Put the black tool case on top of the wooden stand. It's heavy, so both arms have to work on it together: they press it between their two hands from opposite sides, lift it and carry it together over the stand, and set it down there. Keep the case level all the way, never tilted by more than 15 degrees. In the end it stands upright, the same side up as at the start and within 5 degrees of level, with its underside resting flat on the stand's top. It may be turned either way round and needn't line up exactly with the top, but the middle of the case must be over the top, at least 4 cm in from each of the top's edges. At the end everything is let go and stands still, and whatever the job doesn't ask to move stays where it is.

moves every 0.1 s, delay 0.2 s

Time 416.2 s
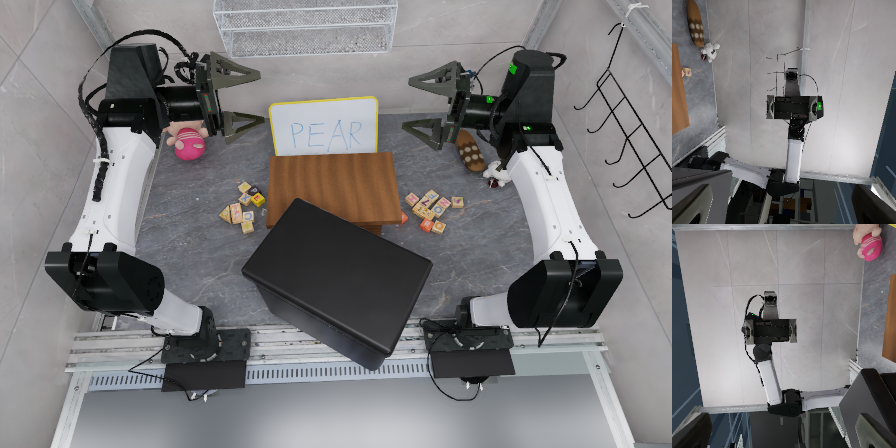C560 R536613377402504520503600496094 L473610378597511519511401505094

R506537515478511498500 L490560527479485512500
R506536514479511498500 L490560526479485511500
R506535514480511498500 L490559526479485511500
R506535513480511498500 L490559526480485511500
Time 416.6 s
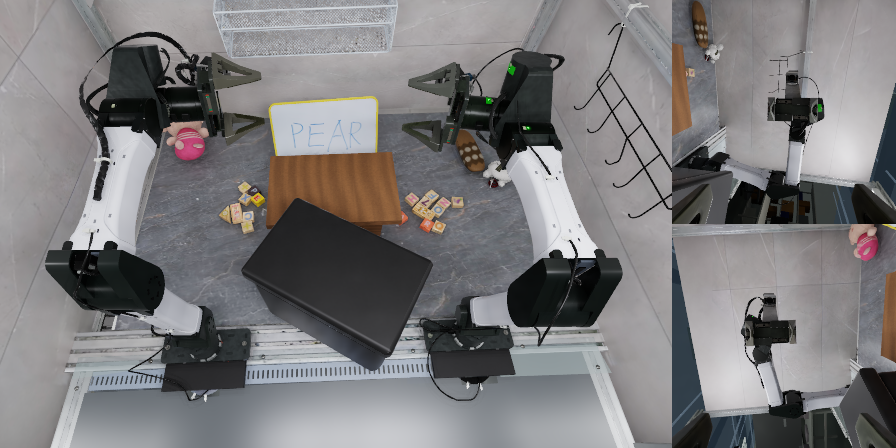C560 R536614378402505520503600493094 L473610379597512520511401506094

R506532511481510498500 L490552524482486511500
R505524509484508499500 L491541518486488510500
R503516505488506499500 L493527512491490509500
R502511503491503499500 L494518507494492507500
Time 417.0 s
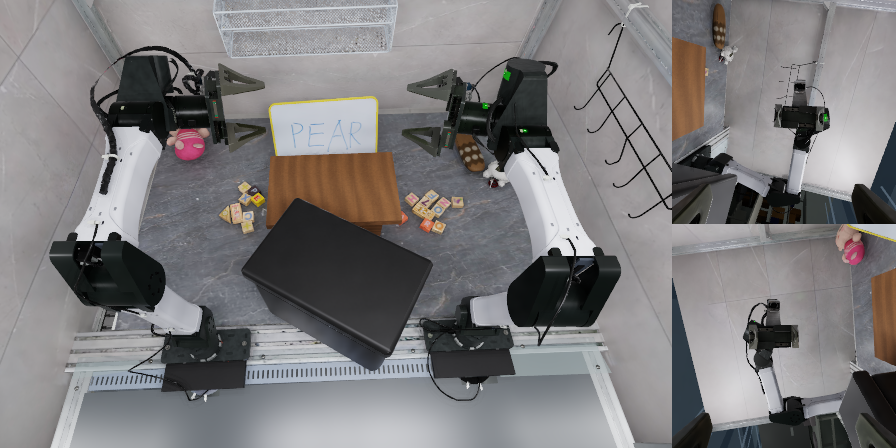C560 R537620381404509527504598482094 L471622383595519524514403520094

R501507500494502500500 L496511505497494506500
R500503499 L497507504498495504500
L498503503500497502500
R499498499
